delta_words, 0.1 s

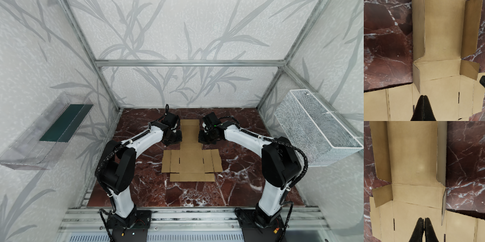R 116 713 431, -36 90 25, 93 37 -3, 0. L -22 705 427, 35 89 27, 93 -37 0, 0. Camera 798, 0 77 64, 100 0 0

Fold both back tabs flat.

R left 5 up 2 away 4 tipaway 1 ccw 1 tipleft 1 L right 12 away 5 tipnear 1 tipright 1
